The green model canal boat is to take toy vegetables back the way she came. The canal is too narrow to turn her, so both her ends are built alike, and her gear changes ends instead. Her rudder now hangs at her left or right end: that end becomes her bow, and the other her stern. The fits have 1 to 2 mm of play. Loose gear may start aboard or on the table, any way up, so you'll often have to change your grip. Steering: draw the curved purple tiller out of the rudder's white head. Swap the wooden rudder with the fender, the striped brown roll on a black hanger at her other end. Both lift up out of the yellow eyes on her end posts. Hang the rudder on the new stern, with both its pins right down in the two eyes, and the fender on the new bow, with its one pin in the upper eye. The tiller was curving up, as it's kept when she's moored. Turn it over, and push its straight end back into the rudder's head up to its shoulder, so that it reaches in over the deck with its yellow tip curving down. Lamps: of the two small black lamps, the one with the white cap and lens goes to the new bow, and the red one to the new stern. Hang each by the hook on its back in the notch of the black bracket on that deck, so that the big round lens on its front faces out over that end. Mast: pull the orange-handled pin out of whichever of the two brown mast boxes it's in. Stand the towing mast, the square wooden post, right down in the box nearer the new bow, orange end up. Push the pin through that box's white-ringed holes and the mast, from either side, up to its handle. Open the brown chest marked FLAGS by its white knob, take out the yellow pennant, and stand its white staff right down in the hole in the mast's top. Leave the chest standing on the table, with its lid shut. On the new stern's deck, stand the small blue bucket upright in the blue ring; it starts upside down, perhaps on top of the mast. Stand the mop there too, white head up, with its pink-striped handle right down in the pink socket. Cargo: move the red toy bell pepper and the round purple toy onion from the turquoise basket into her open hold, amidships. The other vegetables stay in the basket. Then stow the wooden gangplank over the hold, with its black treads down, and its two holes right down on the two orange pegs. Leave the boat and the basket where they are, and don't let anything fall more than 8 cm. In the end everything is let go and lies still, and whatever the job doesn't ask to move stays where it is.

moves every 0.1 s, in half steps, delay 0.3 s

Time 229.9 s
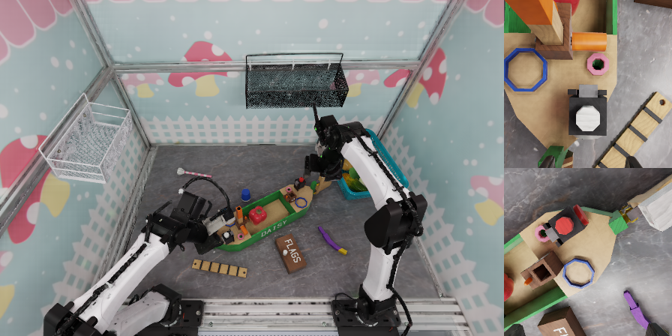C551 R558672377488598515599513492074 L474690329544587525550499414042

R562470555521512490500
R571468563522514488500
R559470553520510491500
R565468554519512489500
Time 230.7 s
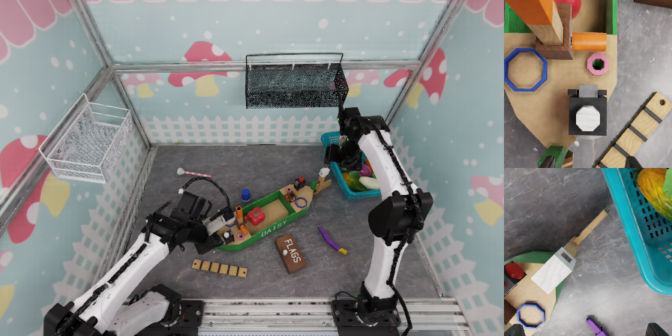C551 R578671387500598522597506476074 L474690329544587525550499414042

R569476552520512487500
R579480558521516485500
R562476555522512488500
R561492556522512488500
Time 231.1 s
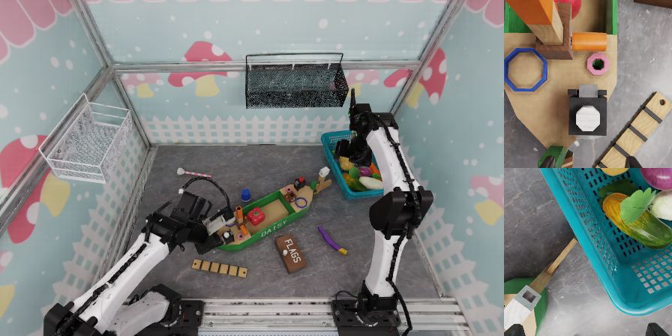C551 R589671392506597524595502468074 L474690329544587525550499414042

R557506556522510488500
R562520562525512488500
R565538561523512486500
R567540565525514488500
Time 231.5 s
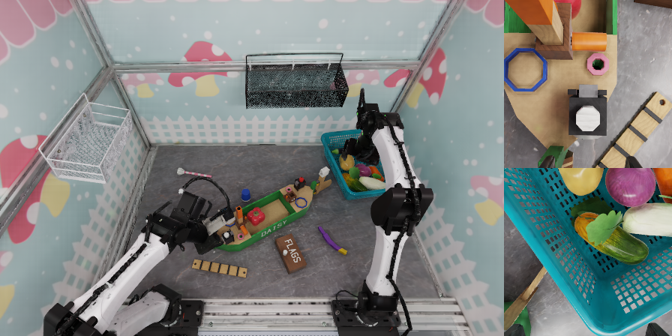C551 R598674396512596525592498461074 L474690329544587525550499414042

R556524565528510487500
R553524568528510487500
R553524565528510487500
R544514560524508489500
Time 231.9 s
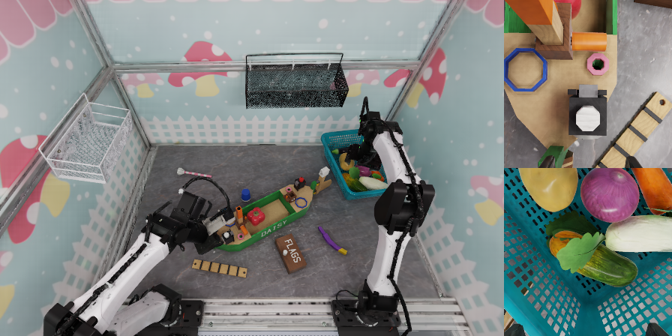C551 R607684399518596524589495455074 L474690329544587525550499414042

R545512556524508489500
R541504555524508489500
R537504550521508490500
R535502549521506490500
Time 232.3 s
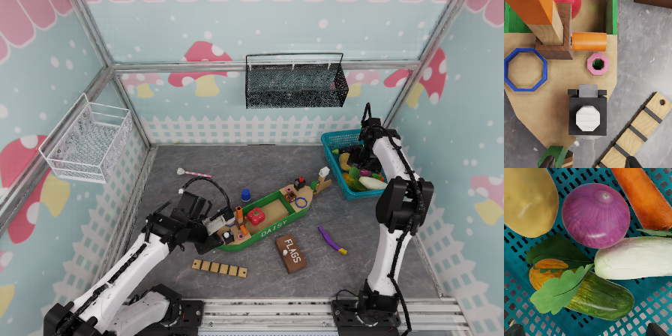C551 R612692403522594526587493452074 L474690329544587525550499414042

R531500544520506491500
R529494540520506491500
R526490541519504493500
R523486539519504493500
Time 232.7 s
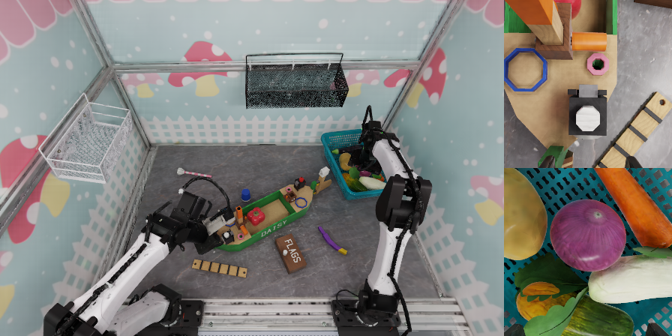C551 R616698406524593527586492449074 L474690329544587525550499414042

R519488536516504494500
R519490536516502494500
R519492536516502494500
R518486535516502494500
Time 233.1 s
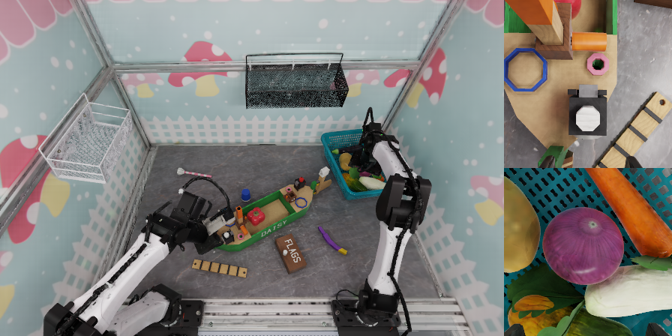C551 R618699407525593528585493448074 L474690329544587525550499414042

R516482534516502494500
R514478533516502494500
R514476530516502494500
R514476530516502494500
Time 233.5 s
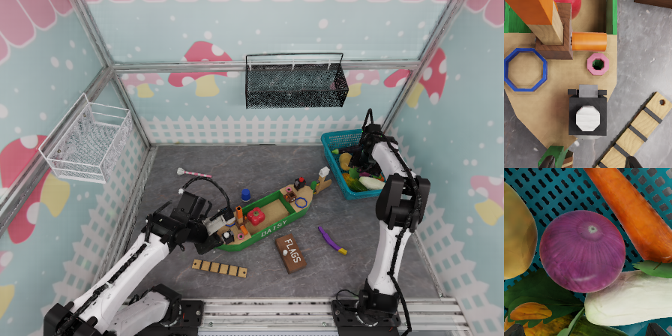C551 R618702408525592528585493448074 L474690329544587525550499414042

R514476530516502494500
R513478528515502495500
R510480521511500498500
R507484514508500498500
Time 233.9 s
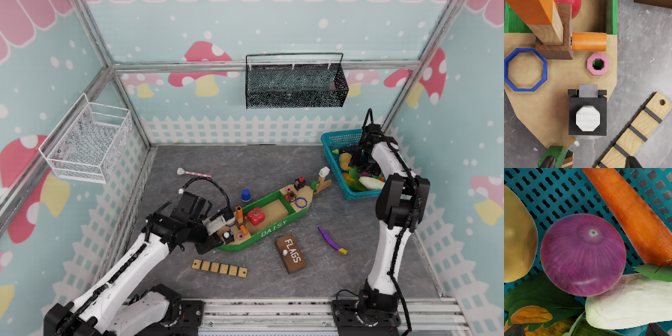C551 R619701408526592530585493448074 L474690329544587525550499414042

R503486509
R500488507
R497488505
R498492503
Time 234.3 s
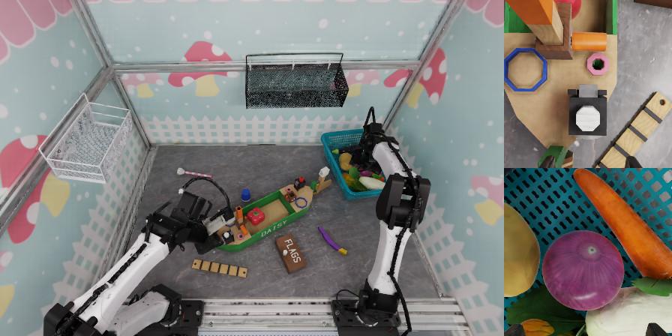C551 R620700411528590533584494447074 L474690329544587525550499414042

R497494501
hold
hold
hold
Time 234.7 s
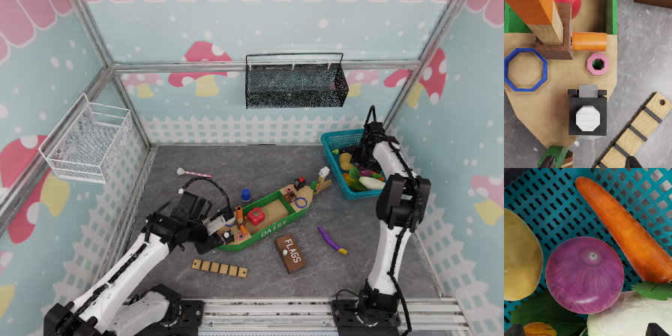C551 R620699412528590535584494446074 L474690329544587525550499414042

R504518505498500499505
R510540514498500499505
R516556520
R516568523
R517562518
R516548515
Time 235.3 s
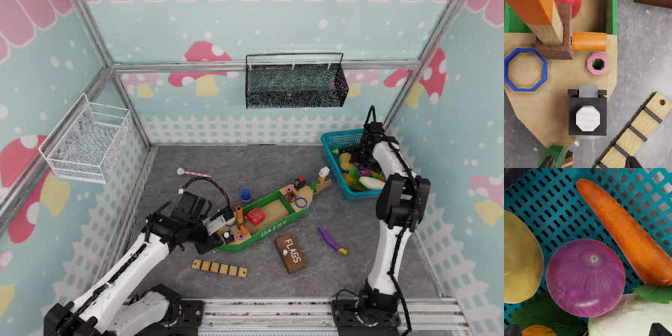C551 R621700413528589535584494446078 L474690329544587525550499414042

R513534516
R512530515
R508526510
R507528507
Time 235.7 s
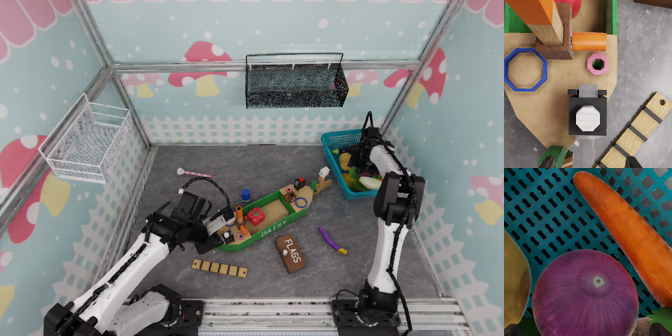C551 R623709415528590534584493446078 L474690329544587525550499414042

R507528507
R509530508
R509534508
R508530505
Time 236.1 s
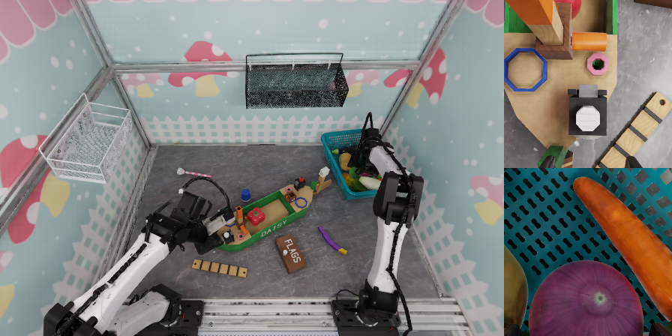C551 R624711416529589534584494446078 L474690329544587525550499414042

R505522503
R503516502
R502516501
R502516501
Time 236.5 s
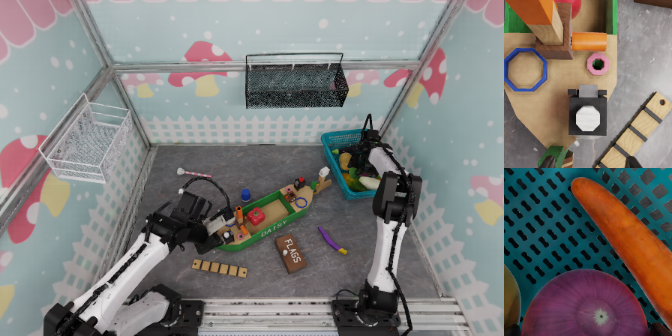C551 R625713417529589534584493446078 L474690329544587525550499414042

R502516501
R500516500
R500512500
R498506499
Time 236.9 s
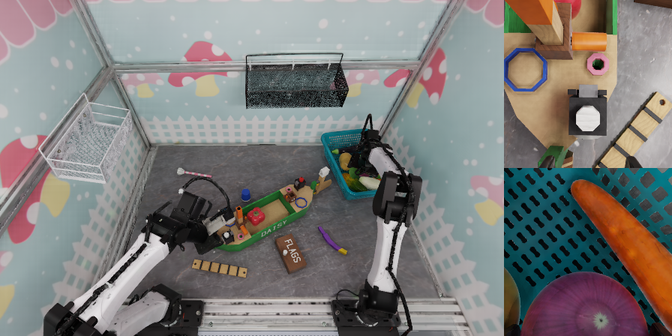C551 R625713417529589535584493446078 L474690329544587525550499414042

hold
hold
hold
R498498499501500503495
